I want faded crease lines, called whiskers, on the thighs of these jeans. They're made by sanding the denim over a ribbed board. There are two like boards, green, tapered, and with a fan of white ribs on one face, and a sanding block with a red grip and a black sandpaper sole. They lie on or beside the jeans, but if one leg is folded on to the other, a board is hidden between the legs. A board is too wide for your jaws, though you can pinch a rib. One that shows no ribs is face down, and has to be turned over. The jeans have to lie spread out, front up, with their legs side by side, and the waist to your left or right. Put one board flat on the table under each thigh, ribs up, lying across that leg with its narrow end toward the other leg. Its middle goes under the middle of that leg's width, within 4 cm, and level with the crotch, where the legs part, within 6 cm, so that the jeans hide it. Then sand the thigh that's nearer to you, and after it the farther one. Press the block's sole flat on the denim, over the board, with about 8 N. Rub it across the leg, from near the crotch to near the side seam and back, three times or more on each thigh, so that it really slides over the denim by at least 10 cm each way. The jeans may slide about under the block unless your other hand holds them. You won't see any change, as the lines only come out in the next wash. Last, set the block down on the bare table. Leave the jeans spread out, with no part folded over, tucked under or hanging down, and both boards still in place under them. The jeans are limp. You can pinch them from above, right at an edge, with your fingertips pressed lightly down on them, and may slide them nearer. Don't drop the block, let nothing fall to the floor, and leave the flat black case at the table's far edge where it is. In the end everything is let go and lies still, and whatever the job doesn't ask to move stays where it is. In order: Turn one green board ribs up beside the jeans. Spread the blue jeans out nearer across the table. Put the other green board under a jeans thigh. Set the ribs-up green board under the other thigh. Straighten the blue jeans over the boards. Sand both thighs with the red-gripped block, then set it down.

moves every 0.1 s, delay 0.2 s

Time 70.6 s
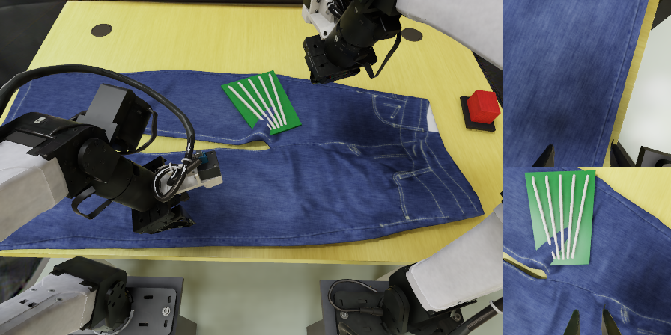C558 R529596357485591538593500536016 L473620303545589509530494405039

R480516518 L489486520501487501500
R476514523501499500500 L487486520500485501500
R471518528 L484485524500482501500
R478517517 L488486519500487501500
R478517517 L487486519500486501500
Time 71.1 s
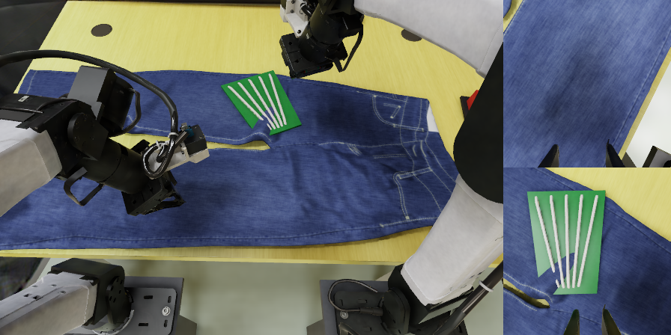C558 R521603367485591538593500538016 L468617310541590515546493411035

R476515522501499500500 L485485521500485501500
R471520528 L481484525500482501500
R478518517 L486486519500486501500
R478519516 L486486519500486501500
R475518521500499500500 L484486521500484501500
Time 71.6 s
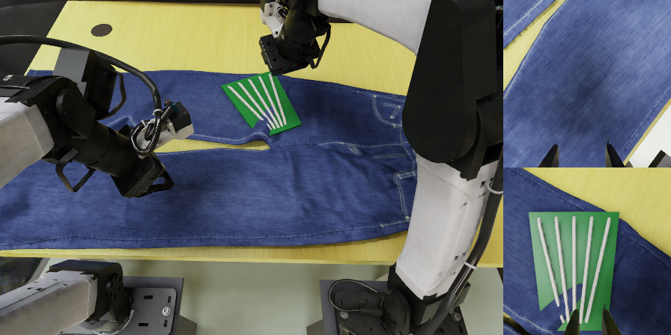C558 R513611376484592537592500539016 L462615317536591519561492421035

R471523526 L480484525500482502500
R478521515 L485486519501486501500
R485529505 L483485522500484502500
R488533504 L479484526500481502500
R490532501 L480484525500482502500
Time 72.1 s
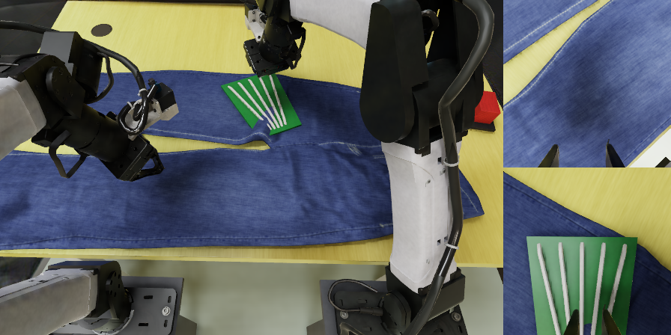C558 R506619385484592536592500540016 L457613322531592523573492432035

R494538492495500498500 L477484526500479502500
R495535489495499498500 L474483530499476502500
R495525491497499498500 L470482535499472503500
R495519490497499498500 L469481535498471503500
R494516491497499498500 L469481534498470503500
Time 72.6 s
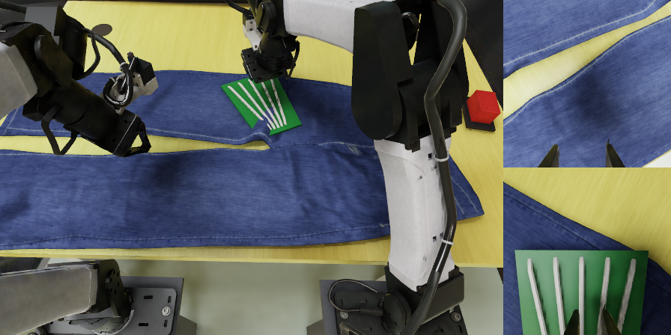C558 R505626388483591538592500540016 L449610332523594526587492452035

R495516491497499498500 L469482533498470503500
R495516491497499499500 L468483532498470504500
R496513492 L468482532498470504500
R498508496 L466482534499469504500
R499502499 L464481535499469504500
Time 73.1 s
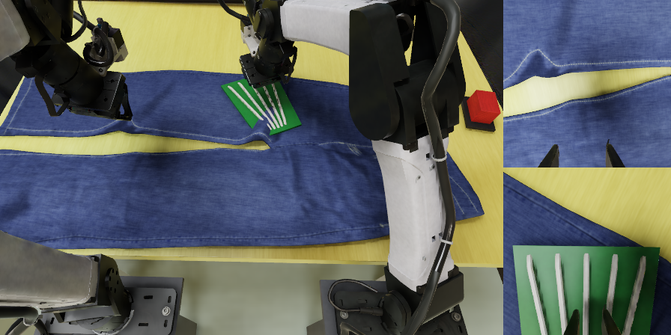C558 R504629386484592536591500541016 L439605344511596527598494483035

L472485525500477503500
L474486523500477504500
L476487521500477504500
L478488521500480504500
L481496515500484503500
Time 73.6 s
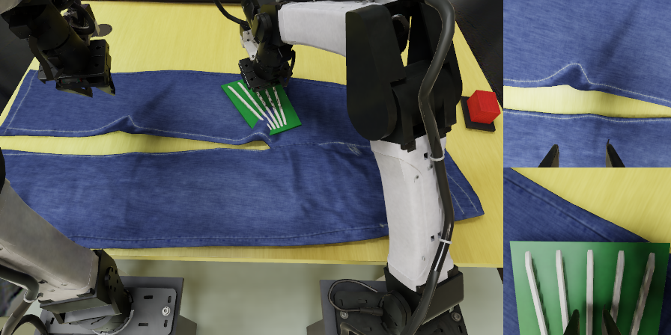C558 R504630385484592535591500541016 L430602355500597525599497512035

L483502512501488503500
L485504510501490502500
L486504510502492502500
L488504509502493502500
L490502507501494502500
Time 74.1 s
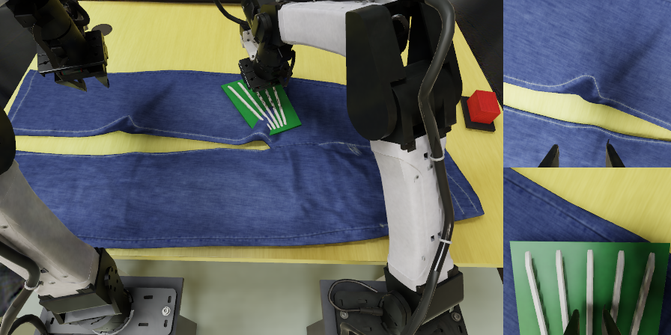C558 R504630385484592535591500540016 L426603359495597523596499526035

L492504503500495502500
L492506502500496502500
L493508501500497502500
L493510499499497501500
L494507498499497501500
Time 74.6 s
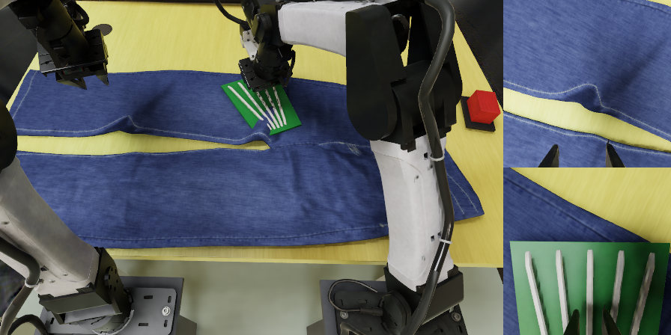C558 R504630385484592535591500540016 L425605361494597525596499529035

L494504499499497501500
L494503499499497501500
L494503499499497501500
L494503499499497501500
L494503499499497501500
L496503499
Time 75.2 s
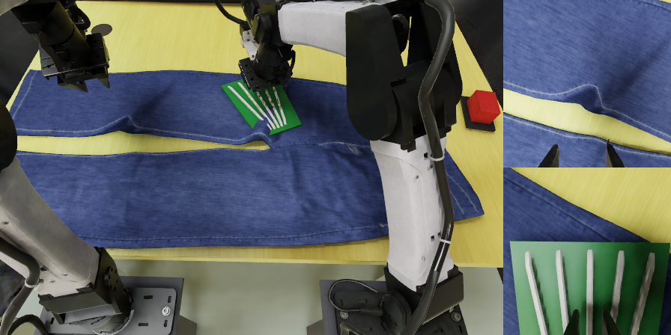C558 R504630385484592535591500540016 L424606361493597525595499530035

L498501500
hold
hold
hold
hold
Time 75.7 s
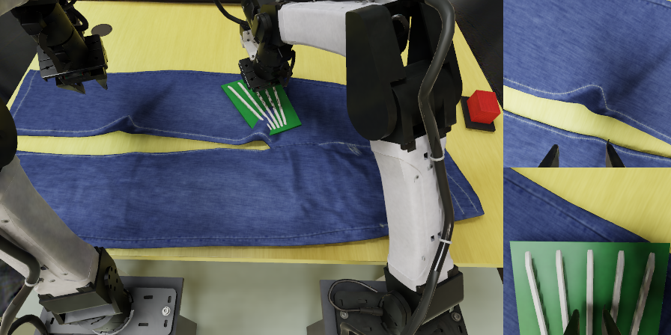C558 R504630385484592535591500540016 L423607361492597523595500532035

R499501501500501500500
R498503502500503500500
R498505502
R499508502
R501511501
R502515500
R503516499
R503516499
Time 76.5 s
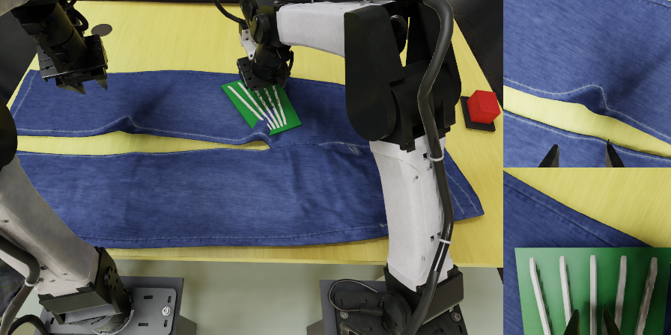C558 R503630386483591537592501539016 L423607361492597523595500532035

R503513499
R503510499
R503508499
R503508499
R503508499
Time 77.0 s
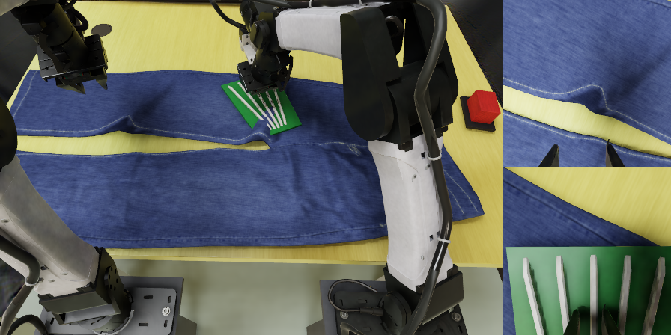C558 R503633386483591537592501539016 L423607361492597523595500532035

R503508499
R503508499
R503507499
R502507499
R502507499
R502506499
R502506499
R502505499
R502505499
R502505499
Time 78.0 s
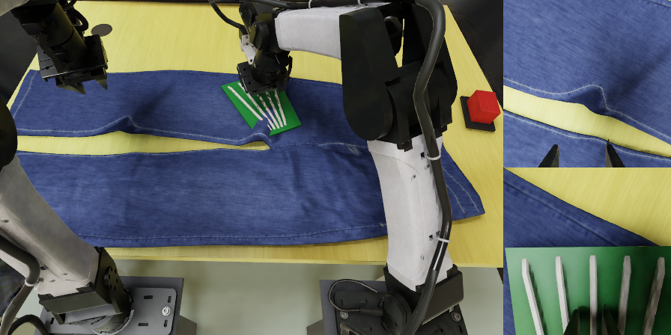C558 R503633386484591537592501539016 L423607361492597523595500532035

R502505499
R502505499
R502504499
R502504499
R502505499
R502505499
R502505499
R502505499499500499484
R502505499499500499484
R501505497499499499495
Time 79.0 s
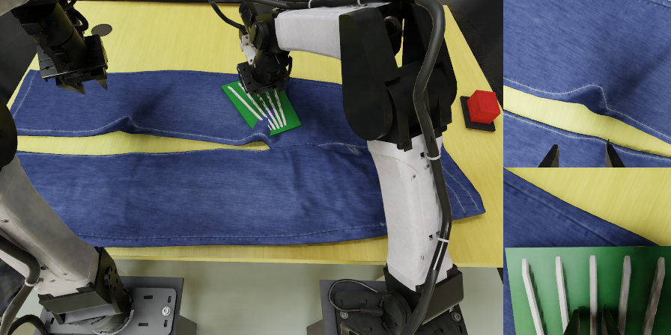C558 R503633386484591537592500538011 L423607361492597523595500532035

R501505497499499500495
R501505497498499500495
R501490497 L509502506499496497500
R501475496 L518504512498492494500
R501459498 L525506516498488491500
R499461500 L522504511499491493500
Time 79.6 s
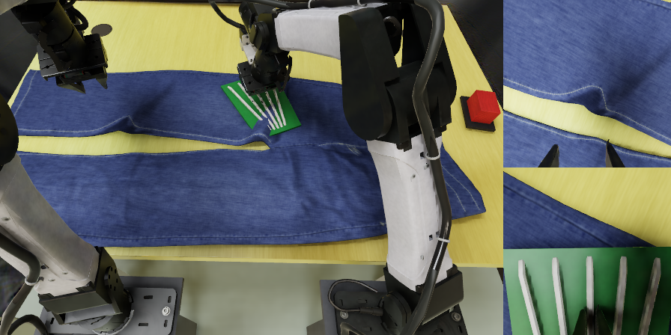C558 R503633386485592537592500538006 L423607362492597523594500534035

R503452500505501503495 L525504512499490492500
R508443497508502504495 L528503514499488491500
R513432492509503504495 L533505518498487489500
R518426485509504504495 L535507516497486488500
R513430494511504506495 L525504510498489491500
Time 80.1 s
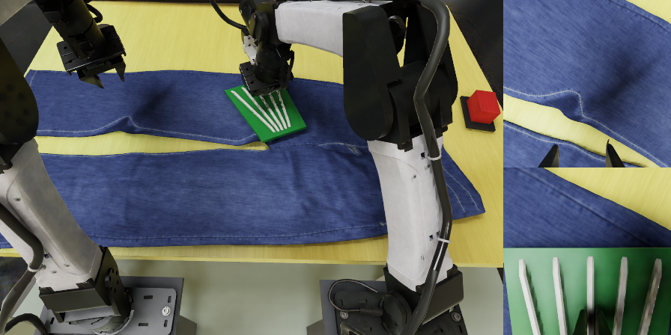C558 R506631381490595529593499538006 L431609368497598519589494546035

R517432493512505506495 L525504510498489491500
R522436487511505506495 L527503512498488491500
R518442491510504505495 L523503510499491492500
R520440490512505506495 L526505510498490491500
R523443485511505506495 L528505512497488490500
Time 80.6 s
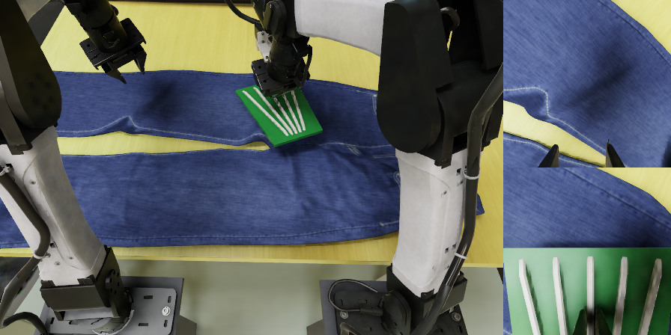C558 R513622373492595529594498533006 L439611374504598517580486558035

R528443479511506505495 L533506516497487489500
R519445490512505506495 L527506509497490491500
R520447488512505505495 L527505509497490491500
R523452482511505505495 L528503511497488491500
R530452476510506505495 L533504515497487489500
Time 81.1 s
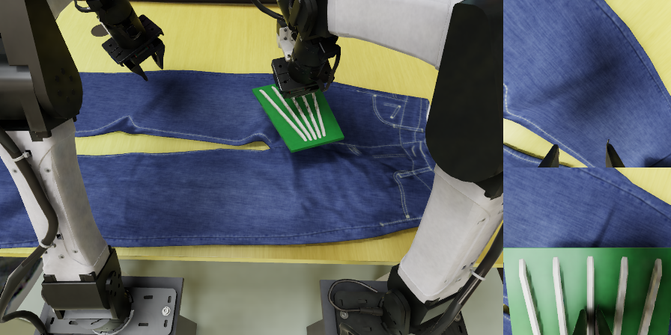C558 R522615364493595531596498528006 L447613379511598516570481569035

R521453486511505505495 L527505508497490491500
R521452486511505505495 L527506508496490491500
R523455480510505504495 L528504512496489490500
R529455474510506504495 L533505515496487489500
R520456484511504504495 L527506508496490491500
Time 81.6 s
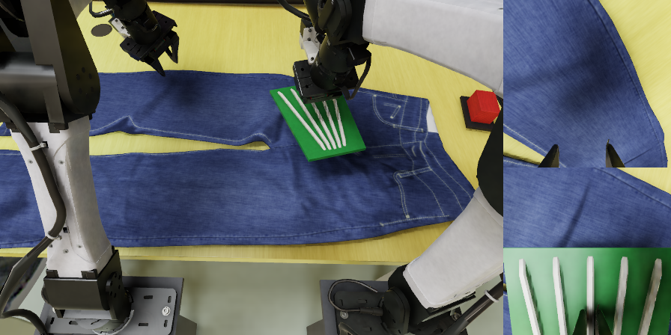C558 R531610356495594533598497521006 L455615385518597516558476578035

R520457484511504504495 L528506507496490491500
R523459479510504504495 L529504510496489490500
R529458472509505504495 L533505513496487489500
R519459482511502504495 L527506507496490491500
R517459482511501504495 L528507507495490491500
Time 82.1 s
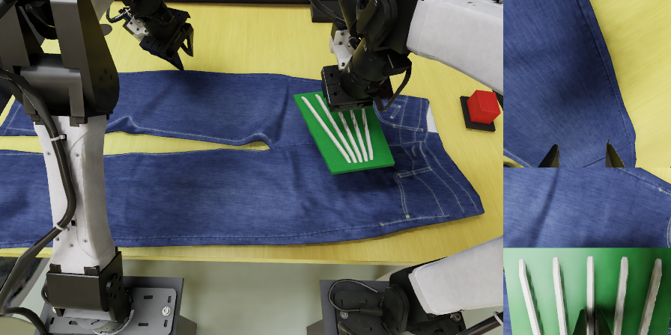C558 R542604346498594534599497513006 L464616392526595518544472586035

R519462477509502503495 L530505512496489490500
R525460471509503503495 L534507515496487489500
R516462482511501503495 L528507507495491491500
R515463481511500503495 L527507507495490491500
R518466476509500503495 L527506510496489490500
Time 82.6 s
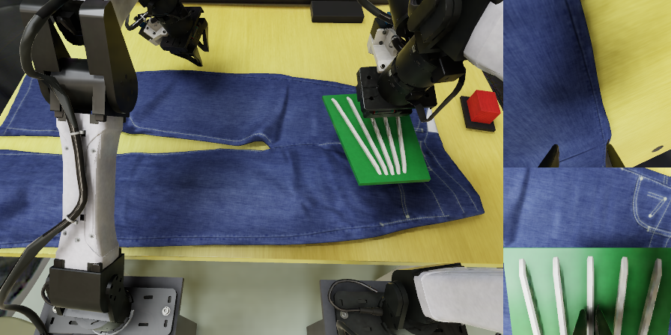C558 R552597337501593536600497504006 L473619397532593519528471591035

R523463470509501503495 L529508511496488489500
R514465479510499503495 L525507507496491491500
R510467482511497502495 L521511504496494493500
R509469484510497502495 L517513503497496495500
R511467483511498502495 L515515504498498496500
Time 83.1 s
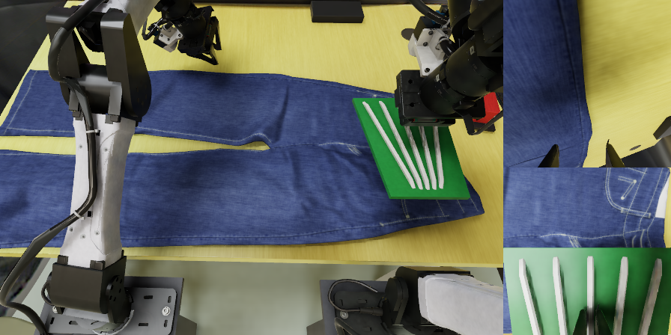C558 R561592328503593536600497498006 L480621402538590521514472595035

R508467485511498502495 L514515502498499497500
R505467488512497502495 L514514501498499497500
R503467491512497501495 L513511500498500497500
R501466494513496501495 L512510498498500497500
R500467496513496500495 L511510498498500498500
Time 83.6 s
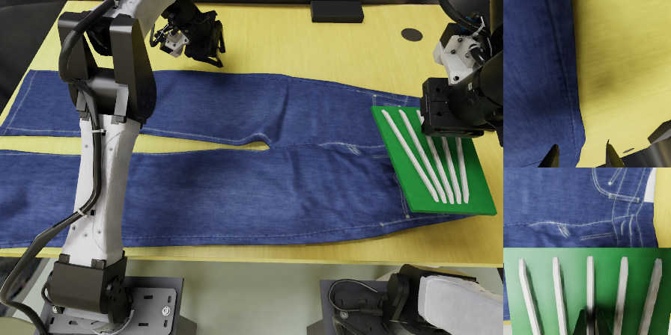C558 R567590322503594534600499494006 L482625404539589523509472596035

R498468498513496500495 L511511497498501498500
R496469499513496500495 L510515494497501498500
R495470499513497500495 L509518494497501498500
R495470499513497500495 L508519491495501499500
R496470499513497500495 L508513491495501499500
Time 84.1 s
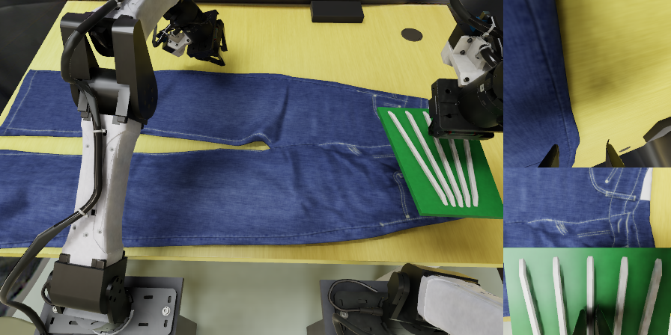C558 R568589321503594534600499495006 L483626406540588525508469595035

R496470500512497500495 L509510492496501499500
R496475499510497500495 L509510492496501499500
R497485499507498501495 L508510492496501499500
R498495499 L508510492496502499500
L507510492496501499500
